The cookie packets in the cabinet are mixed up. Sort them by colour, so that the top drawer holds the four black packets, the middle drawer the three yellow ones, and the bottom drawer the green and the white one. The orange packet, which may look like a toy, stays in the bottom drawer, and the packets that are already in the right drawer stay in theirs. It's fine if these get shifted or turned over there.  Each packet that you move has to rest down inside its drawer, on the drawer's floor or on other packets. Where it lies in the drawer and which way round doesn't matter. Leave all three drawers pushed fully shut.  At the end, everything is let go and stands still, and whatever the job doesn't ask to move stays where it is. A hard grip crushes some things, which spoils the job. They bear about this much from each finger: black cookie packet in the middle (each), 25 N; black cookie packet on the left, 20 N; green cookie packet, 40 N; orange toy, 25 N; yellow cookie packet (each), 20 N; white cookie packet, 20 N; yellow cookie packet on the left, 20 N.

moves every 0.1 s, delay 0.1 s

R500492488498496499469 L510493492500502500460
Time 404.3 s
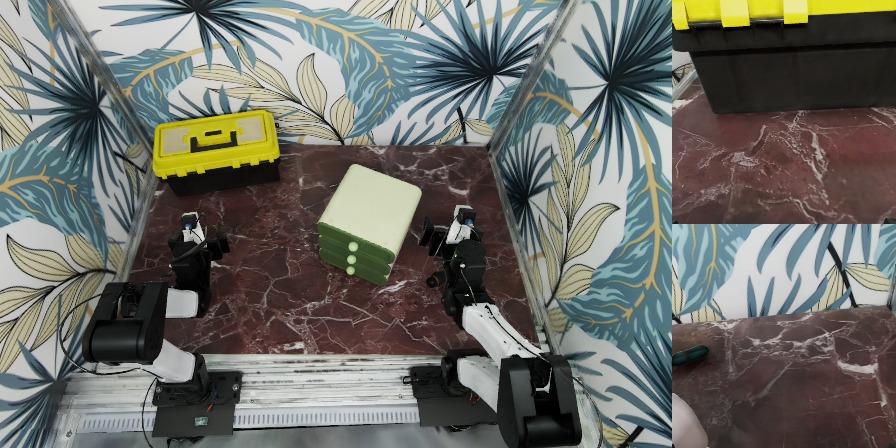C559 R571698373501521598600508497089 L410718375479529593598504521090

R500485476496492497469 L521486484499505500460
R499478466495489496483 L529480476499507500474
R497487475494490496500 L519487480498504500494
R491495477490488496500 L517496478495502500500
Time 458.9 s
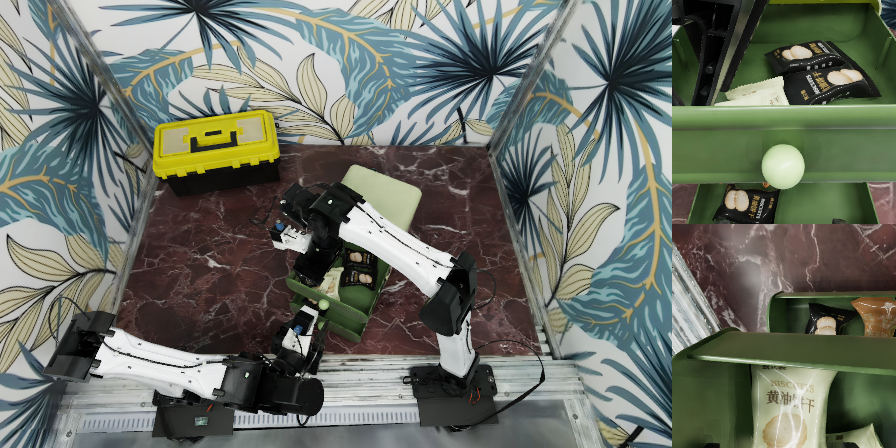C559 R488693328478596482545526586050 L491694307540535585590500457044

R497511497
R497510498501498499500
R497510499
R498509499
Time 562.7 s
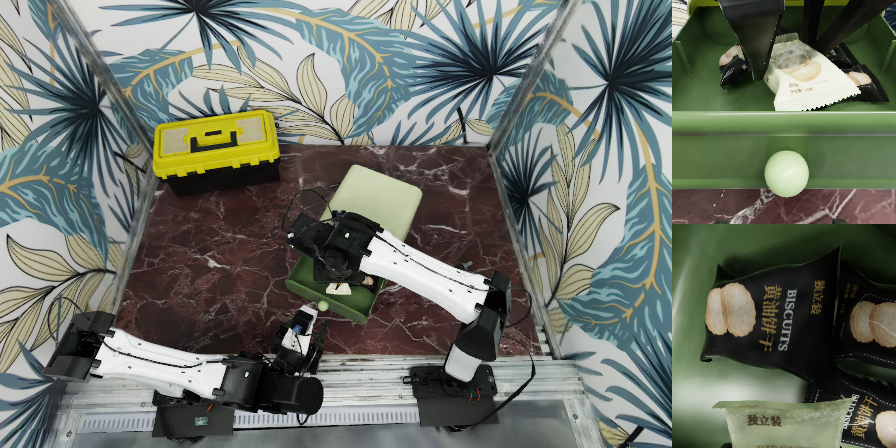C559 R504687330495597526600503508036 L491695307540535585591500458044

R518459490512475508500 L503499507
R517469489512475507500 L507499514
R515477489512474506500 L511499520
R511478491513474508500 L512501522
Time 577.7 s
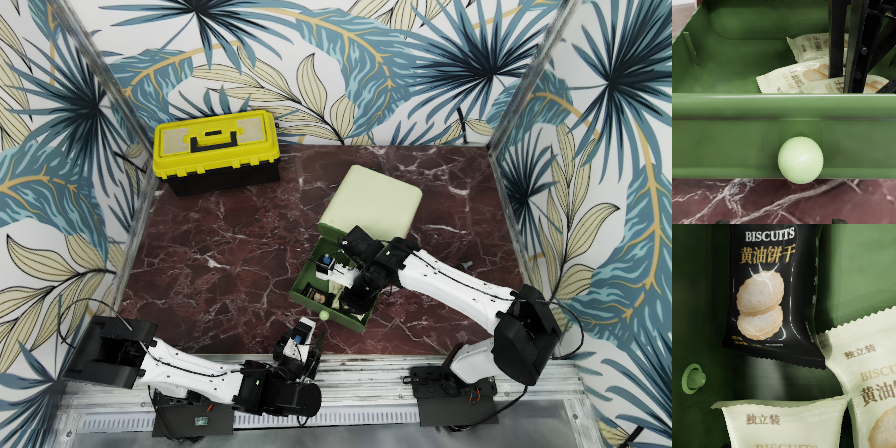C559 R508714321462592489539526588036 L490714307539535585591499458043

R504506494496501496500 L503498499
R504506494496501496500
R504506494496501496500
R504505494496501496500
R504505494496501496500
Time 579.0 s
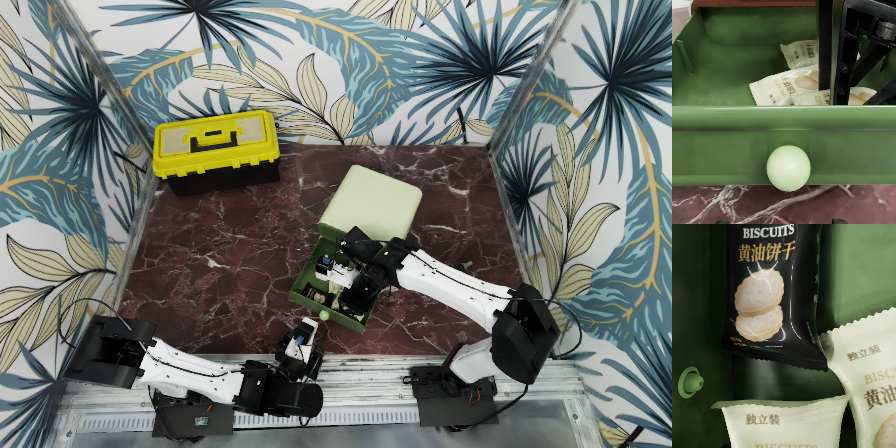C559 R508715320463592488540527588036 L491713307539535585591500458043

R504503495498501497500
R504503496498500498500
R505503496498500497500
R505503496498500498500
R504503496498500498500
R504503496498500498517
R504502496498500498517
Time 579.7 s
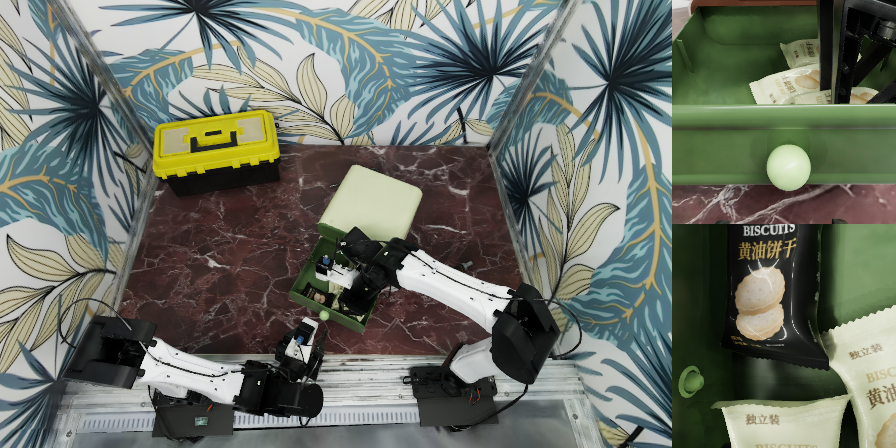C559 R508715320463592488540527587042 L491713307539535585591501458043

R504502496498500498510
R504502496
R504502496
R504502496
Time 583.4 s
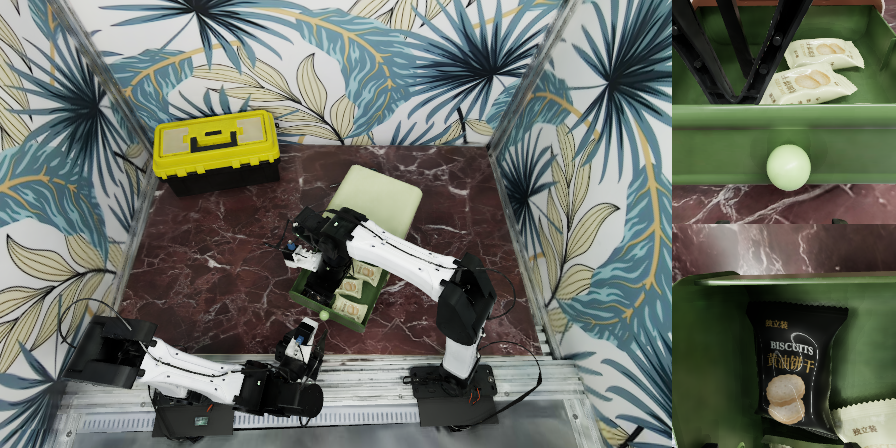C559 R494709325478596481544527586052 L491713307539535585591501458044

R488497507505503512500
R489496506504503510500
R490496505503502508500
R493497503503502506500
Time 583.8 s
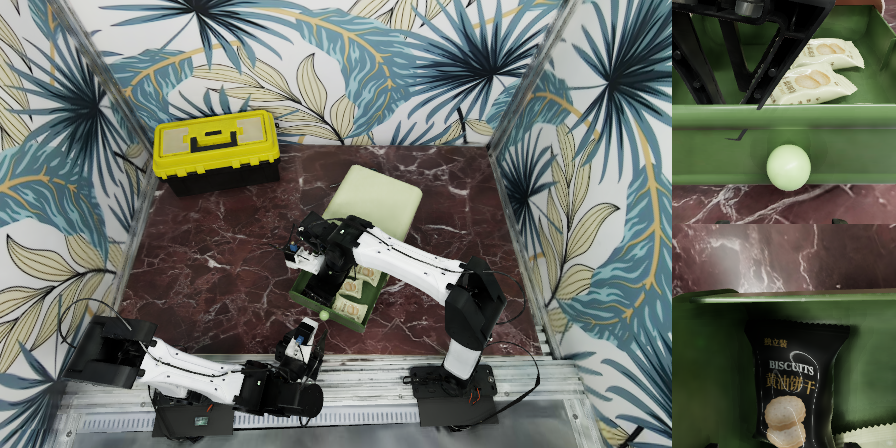C559 R492711325472595484544527586052 L491713307539535585591501458044

R493497502502501505500
R495497502502501505500
R495498501502501505500
R494501499502501504500
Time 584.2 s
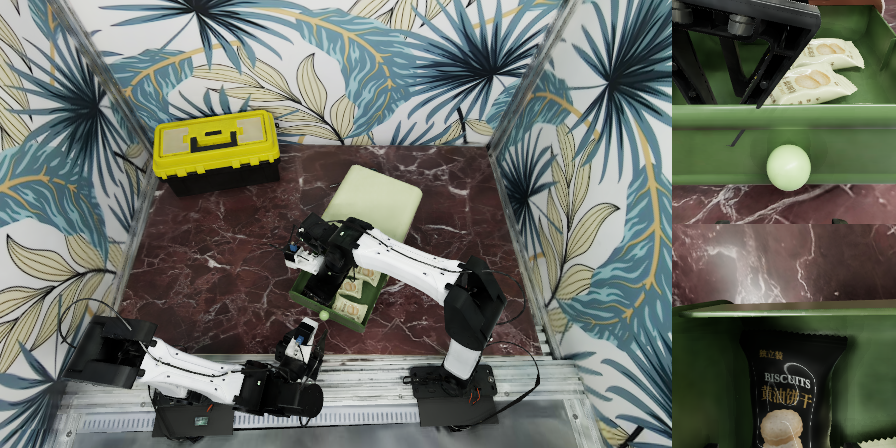C559 R492713326471595485545527585052 L491713307539535585591501458044

R494499499502500504500
R493499499502500504500
R494500498502500504500
R494501498502500504500
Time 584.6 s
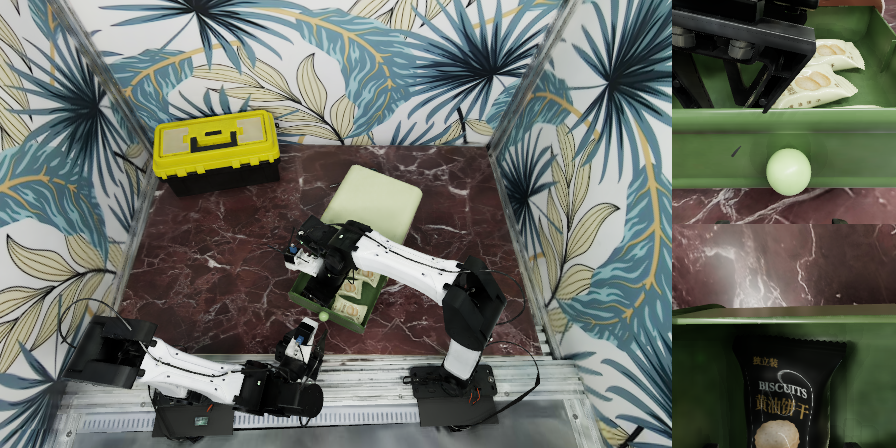C559 R491714326471594485545527585052 L491713307539535585591501458044

R494502498502500504500
R494502498501500504500
R494501498501500504500
R494502497501499503500
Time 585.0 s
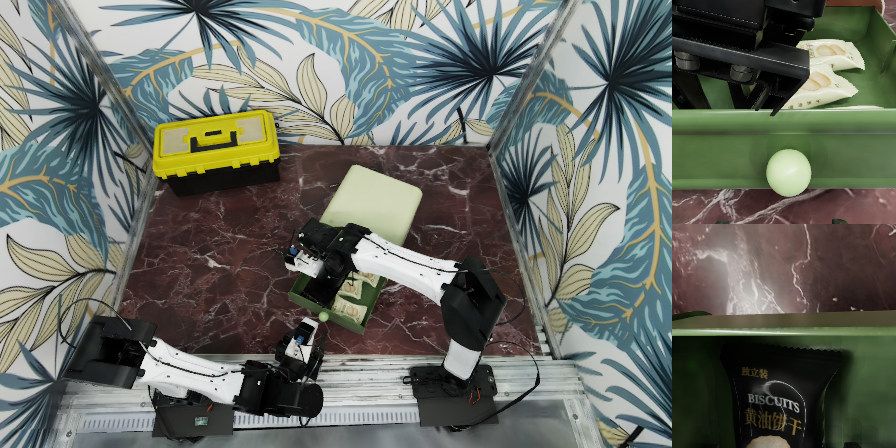C559 R491717326470594487545526585052 L491713307539535585591501458044

R494503497501499503500
R495503497500499503500
R496503499504499501500
R498503501507499499500
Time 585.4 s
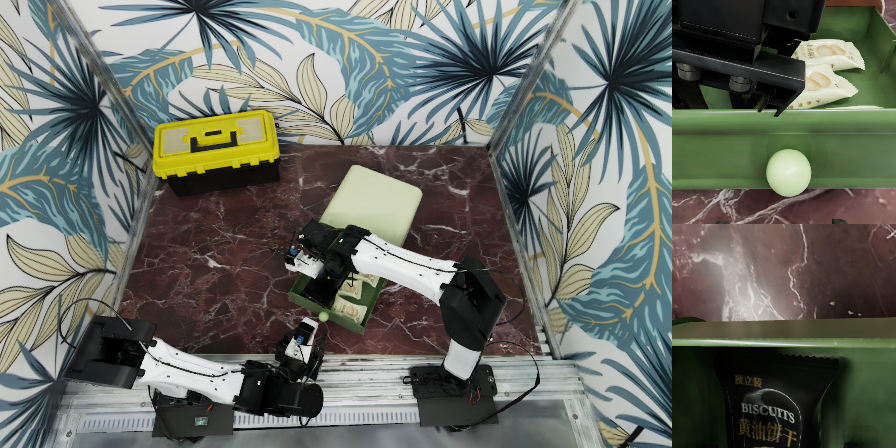C559 R491718326470595488545526585052 L491713307539535585591501458044

R498503502507499498500
R500502503509499497500
R501503505510499497500
R501502504509499497500
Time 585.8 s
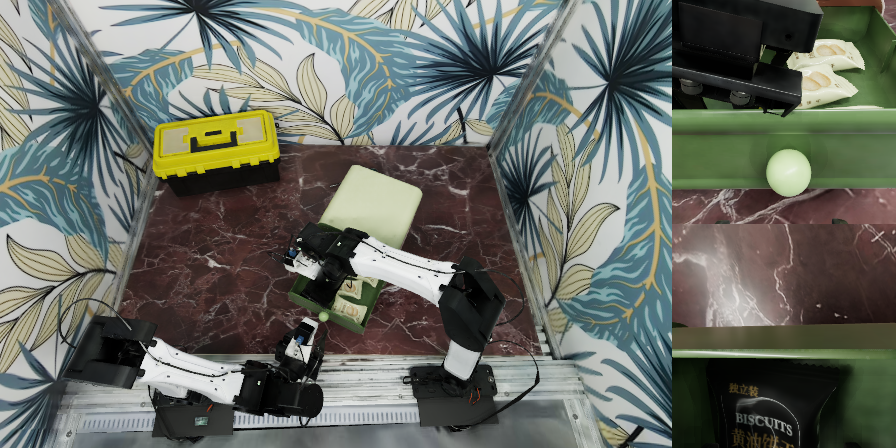C559 R491719328474596495546517587052 L491713307539535585591501458044

R502502505510499497500
R503502507511500496500
R503502506510500496500
R502502504508500498500
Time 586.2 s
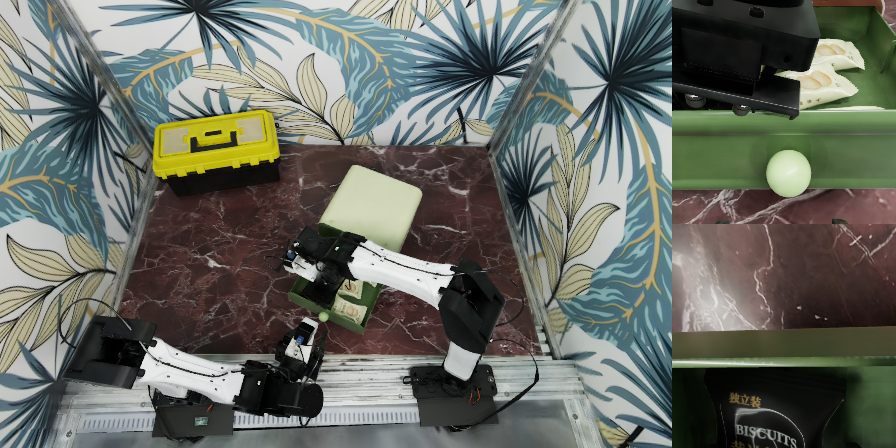C559 R492720330478597503546508589052 L491713307539535585591501458044

R501501502505500499500
R500500501503500500500
hold
R500500500502500501495
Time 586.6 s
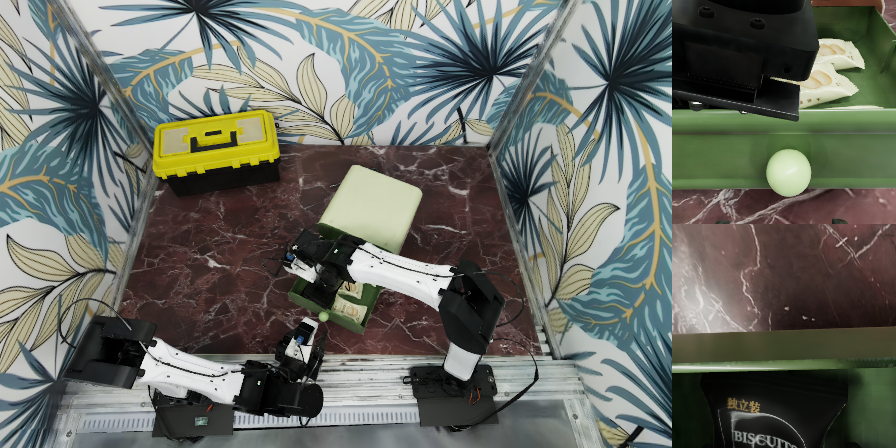C559 R492720330479598506545505589052 L491713307539535585591501458044

R500500500501500501495
R500500500501500501494
R500500499501500501494
R500500499501500501494
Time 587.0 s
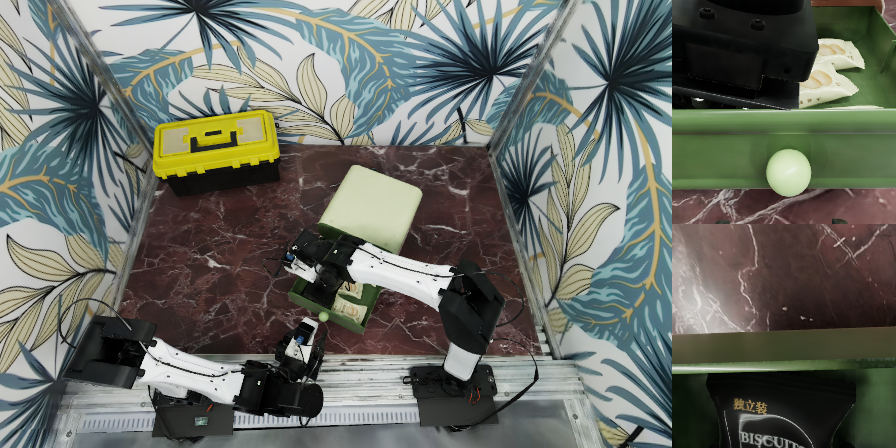C559 R492720330479598507546504589044 L491713307539535585591501458044

R499500499501500501494
R499500499501500501494
R499499499501500501495
hold
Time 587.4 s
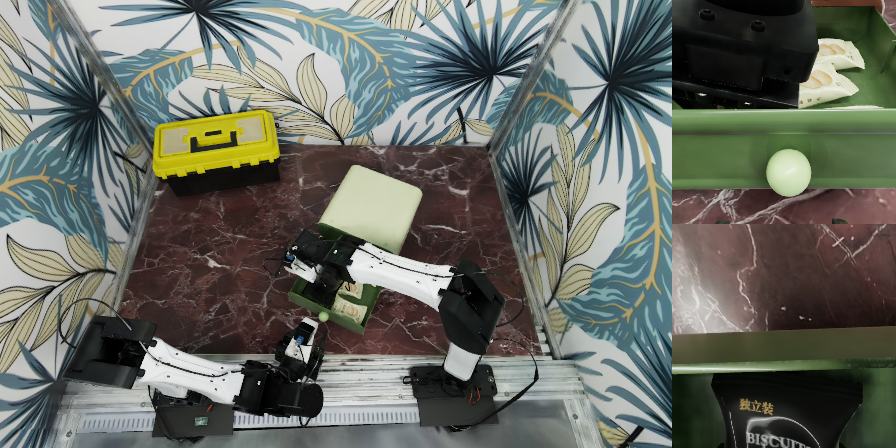C559 R492720330479598507546503589038 L491713307539535585591501458044

hold
hold
hold
hold
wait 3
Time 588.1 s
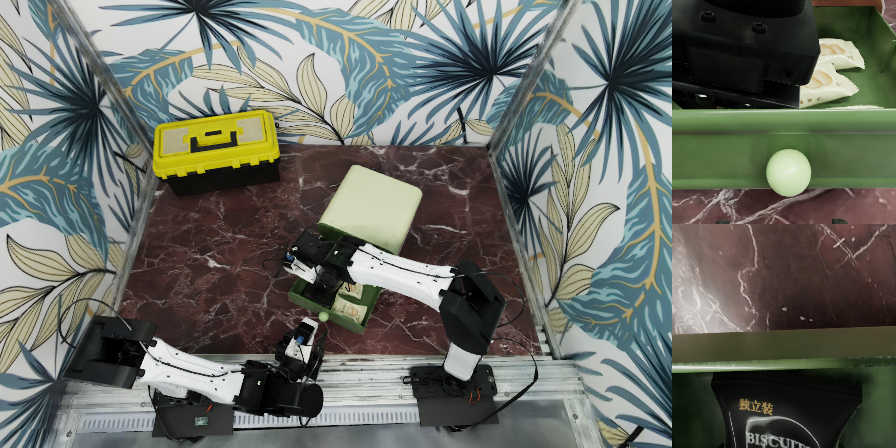C559 R492720330479597507546503589038 L491713307539535585591501458044

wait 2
R503488498
R505477497
R508465496
R508454497501500502500
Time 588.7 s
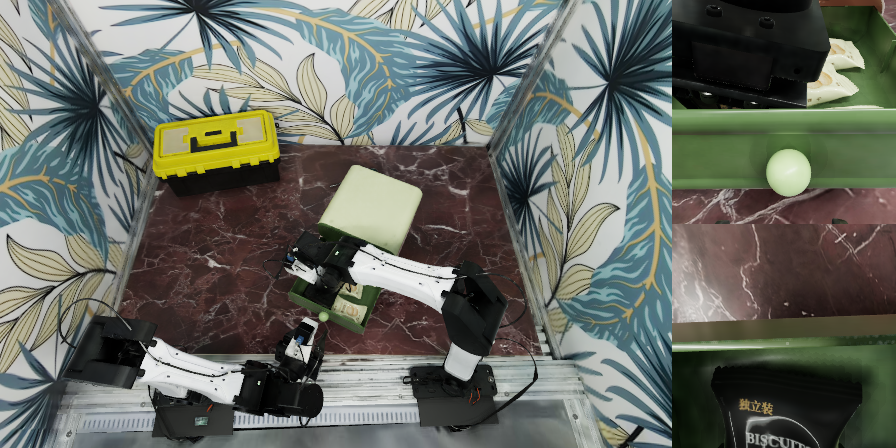C559 R494717329480598507545503589038 L491713307539535585591501458044

R507447497503500505500
R509446495503500507500
R511449494503499507500
R515452492504499508500 L503500505
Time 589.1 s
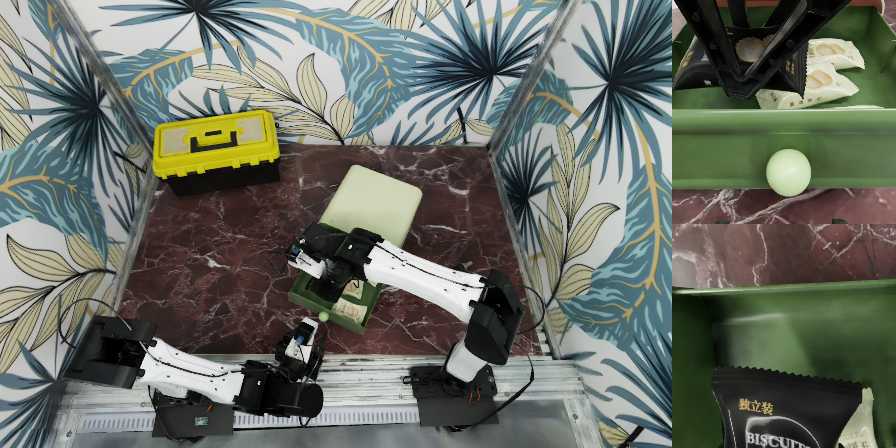C559 R496703328474596510545503589038 L491713307539535585591501458044

R519455491505499509500 L506499511
R522458490506499509500 L508499514
R527463489506499510500 L510498516
R531470489506499509500 L512498515
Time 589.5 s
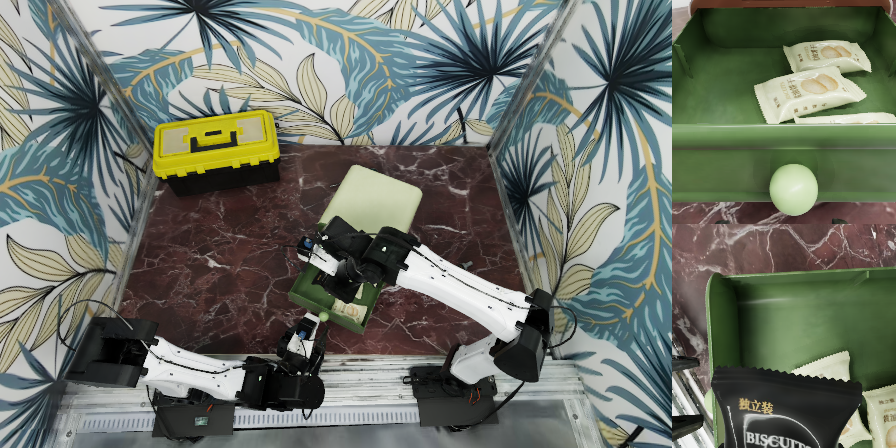C559 R502688324463591516545503589038 L492714311538536585591501459044

R531474489505498509500 L513497514
R531472490506498509500 L514496517
R530471490507498510500 L516496520500502498500
R529473490507497510500 L517495521500502497500
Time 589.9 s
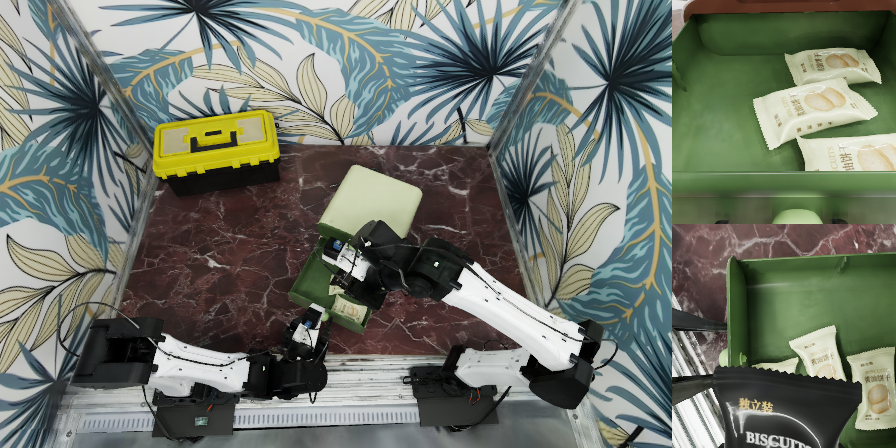C559 R512679320453585522545502589038 L494714316538537585591502459044

R530473490507497510500 L519494524501502497500
R530473489507497510500 L522491526501503496500
R528474489506497509500 L524488528501502495500
R517483492504496505500 L528485533501502495500
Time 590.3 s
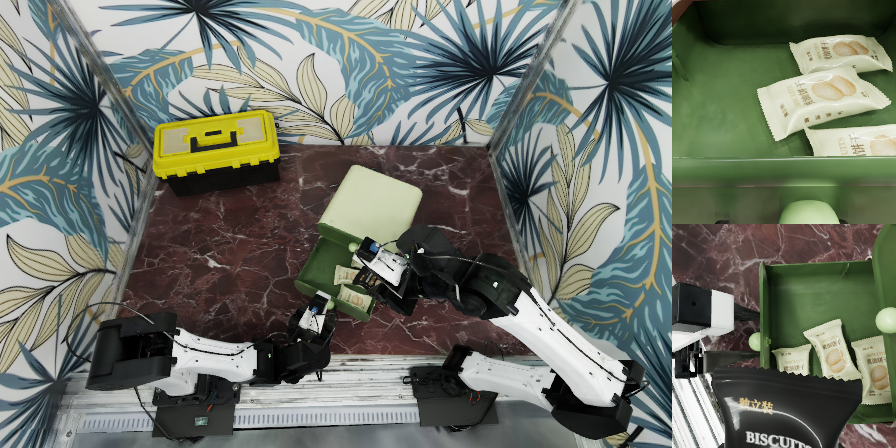C559 R523670317442577528545501589038 L497717324537538585591504459044

R506492496502496502500 L530485537502502495500
R499496499501496501500 L525485528502503494500
R497496502 L526485528502503494500
R497496503 L526485529502503494500
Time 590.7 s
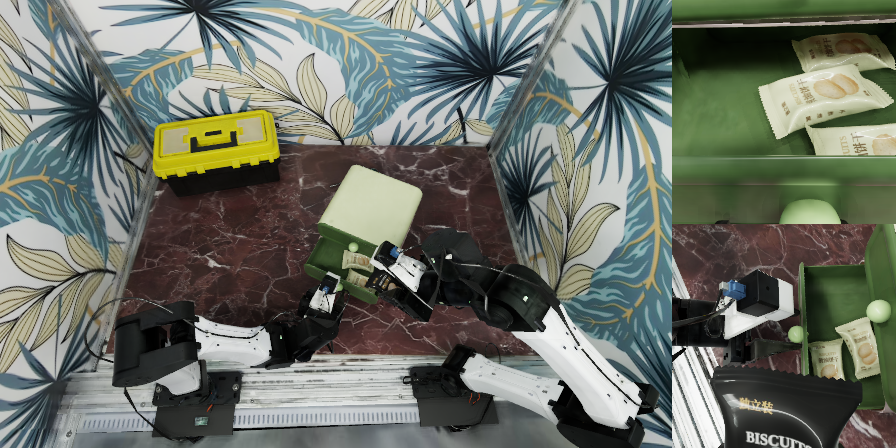C559 R526668314440575528543501590038 L501717334536539585591504459044

R498496504 L525485527502503494500
R498496504 L524484525503503494500
R498496504 L521485522503503494500
R498496504 L521484522503502494500
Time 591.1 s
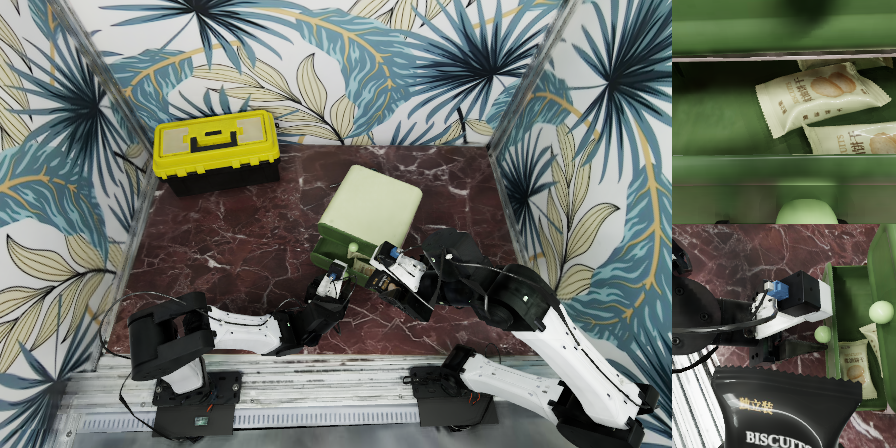C559 R526668314440575527543501591038 L506717342537539584591504458044

R498496504 L519484520503502494500
R498496504 L516484514503502494500
R498496504 L515484512503502494500
R498496504 L514484512503501494500
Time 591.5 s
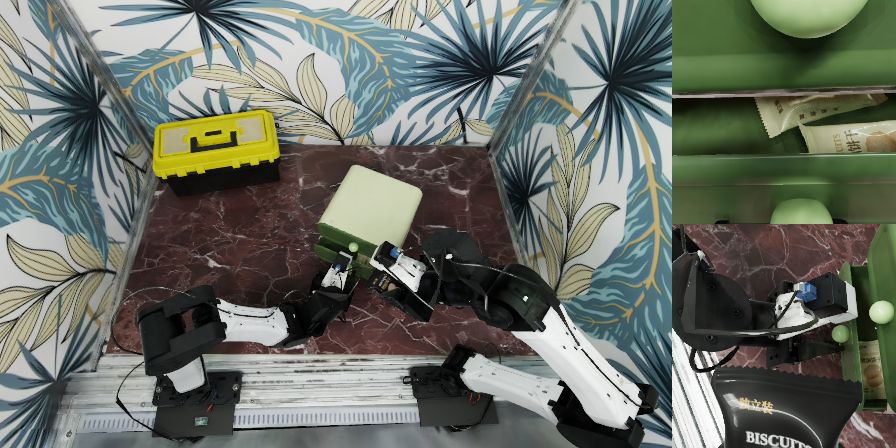C559 R526668315440575527542501591038 L508717345537540584591504458044

R498496503 L514484513503501494500
R498495503 L514484514503501494500
R498494502 L513485514503501494500
R499494502 L513485514503501494500
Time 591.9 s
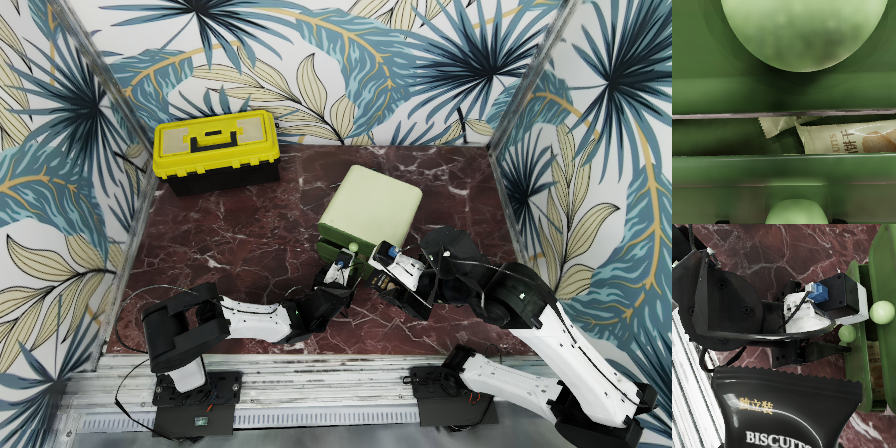C559 R526669315440575527542501591038 L509717348538540584590504458044

R499494501 L512485512503501494500
R499494501 L511485509503501494500
R499494501 L510485507503500495500
R499494502 L509485506503500495500
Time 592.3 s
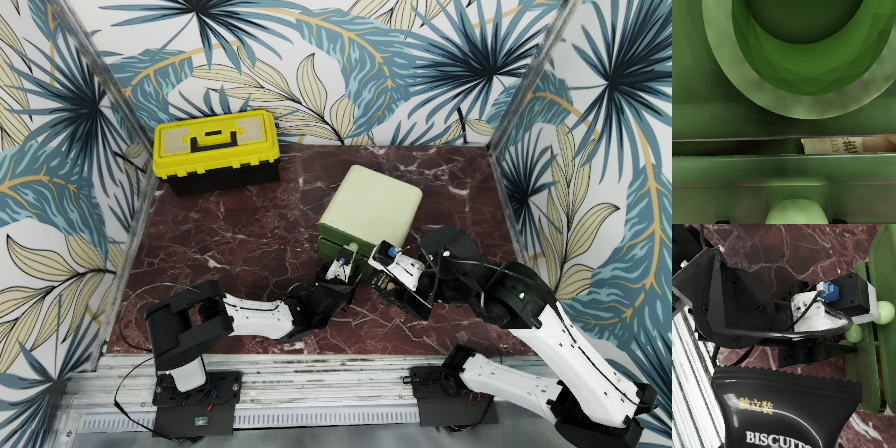C559 R525669315440575527542501591038 L510717349538540583590503457044

R499494501 L509485506503500495500
R499494501 L508485506503500495500
R499495501 L508485506503500495500
R499495501 L508486506503500495500
R499495501 L508486506503500495500
R499495501 L508485506503500495500
R499495502 L508486506503500495500
R499495501 L508486506503500495500
R499495501 L508486506503500495500
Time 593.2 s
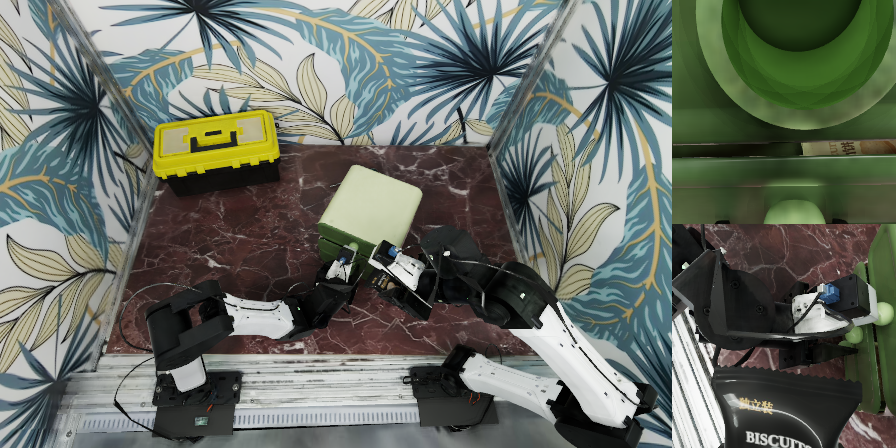C559 R525668315440575527542501591038 L510717349538540584590503457044

R499496501 L508486506503500495500
R499496501 L508486506503500495500
R499497501 L507486505503500495500
R499497501 L505489504502500496500
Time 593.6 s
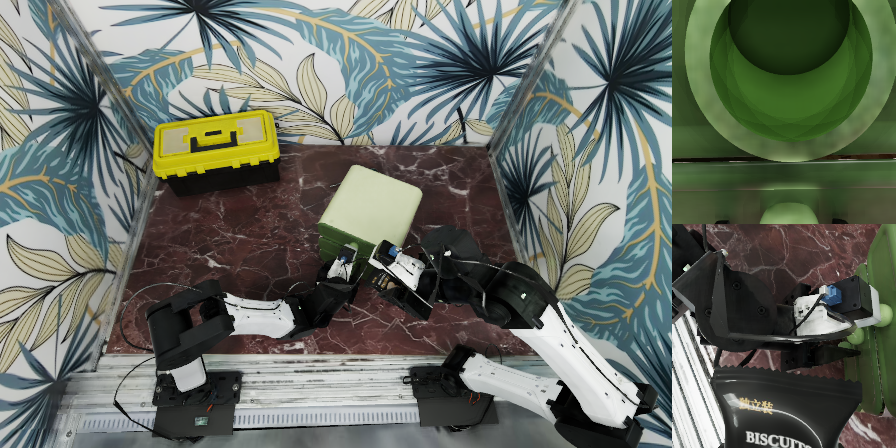C559 R525668315440575527542501591038 L512715350539538584590502457044

R499497501 L503493503501500497500
R499497501 L503493503501500497500
R499497501 L503494503501500497500
R499497501 L503493503501500497500
R499497501 L503493503501500497500
R499498501 L503494503501500497500
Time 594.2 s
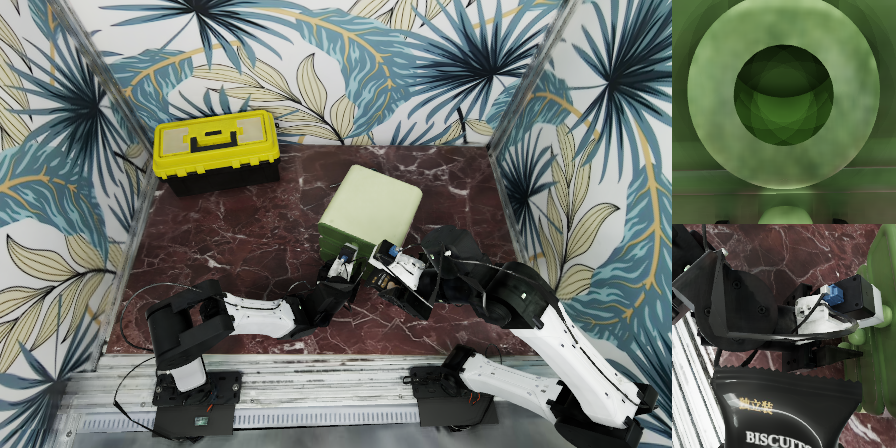C559 R525668315439575527542501591038 L512715350539538584590502457044

L503493503501500497500
L503493503501500497500
L503493503501500497500
L496493490501500497500
L490493478501500497500
L486485470
L481476467
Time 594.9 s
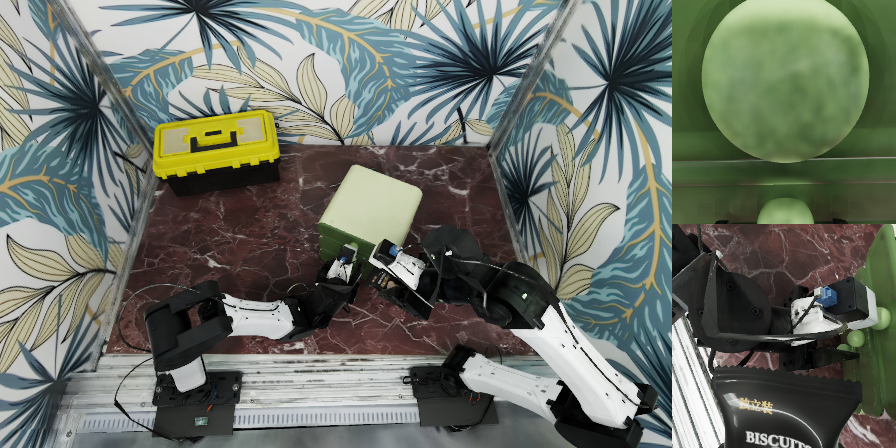C559 R525667315439574528542500591038 L511714346541537584590501456044

L484461478
L484456489500497501500
L490466504499496504500
L498474514498497505500
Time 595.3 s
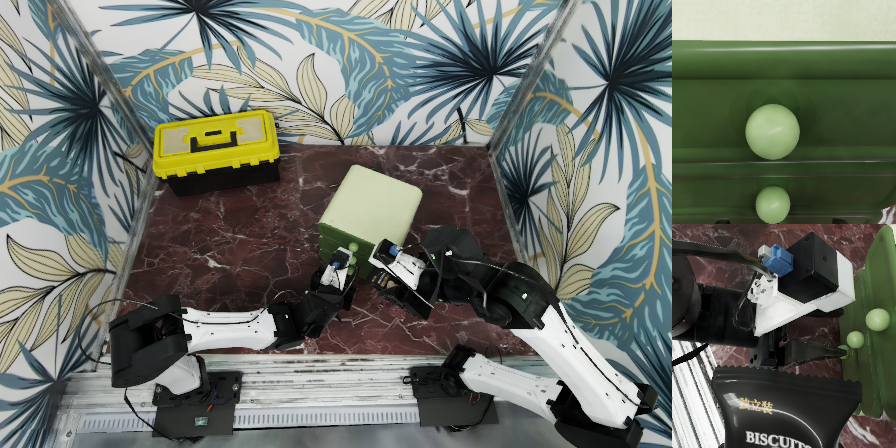C559 R525667315439574528542500591038 L510697342543531585589497455044

L500492514498498506500
L498505511497499507500
L499515506497501507500
L501515504497501507500
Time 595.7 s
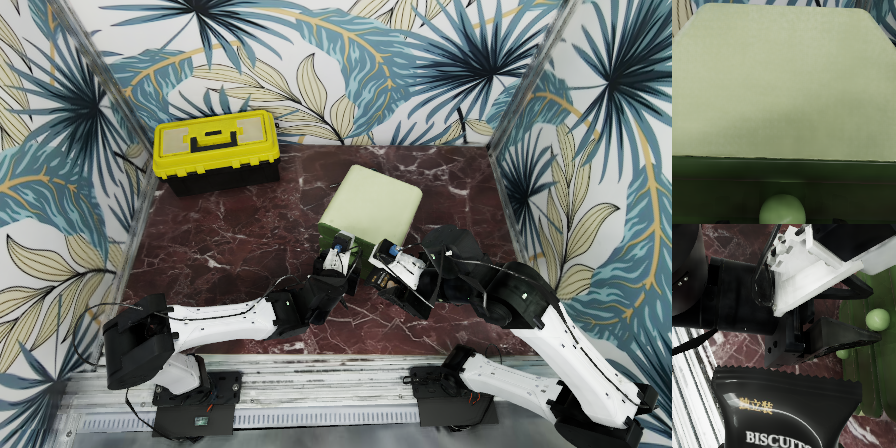C559 R525667315439574528542500591038 L511692347541532586591497458044

L501510504498501505500
L502505505498501504500
L502505504498501504500
L501506502498501504500
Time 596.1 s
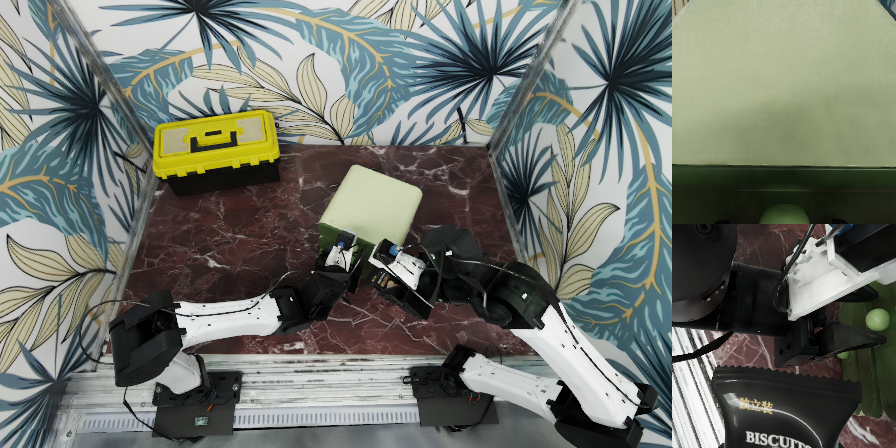C559 R525667315439574528542500591038 L512693349540533585591498458044

L500508499499501504500
L499508498499501504500
L498507498499501503500
L498507498499501503500
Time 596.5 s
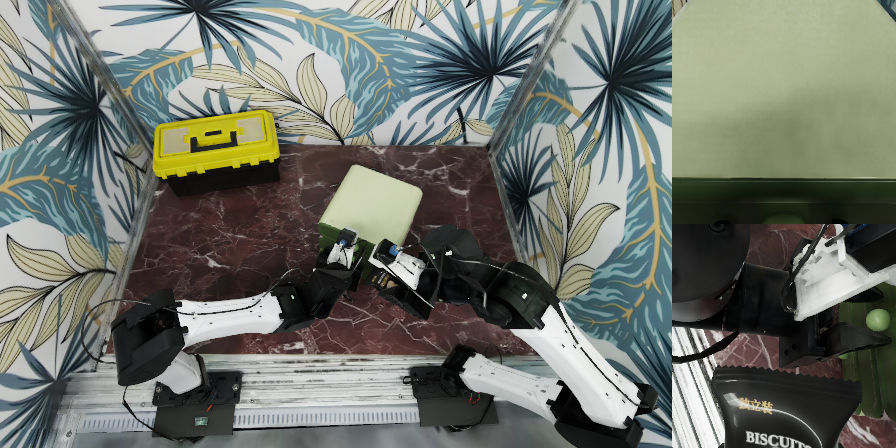C559 R525667315439574528542500591038 L512693350540533585591498458044

L498507498499501503500
L498507498499501503500
L498507498499501503500
L498507498499500503500
L498507498
L497507498
L497506498
L497506498
L497506498
L497506498
L497506498
L497506498
L498506498
L498505498
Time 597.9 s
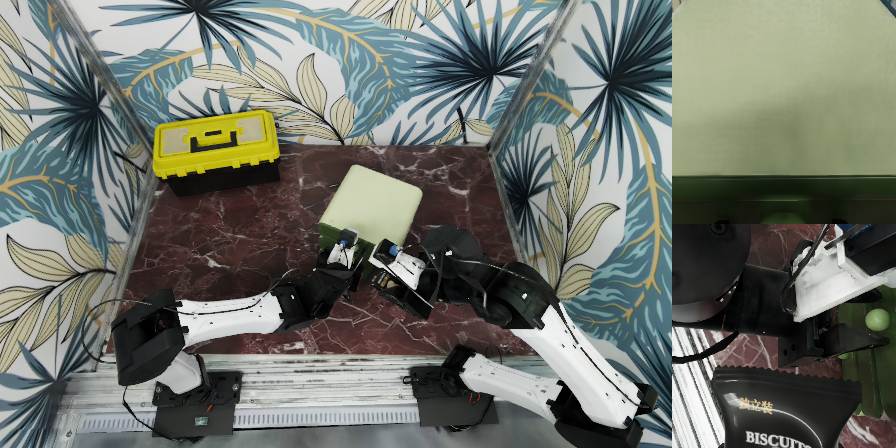C559 R525667315439574528542500591038 L512694349540534585590499457044

L498504499
L498503499
L499503499
L499503499
L499503499
L499503499
L499501499499500501473
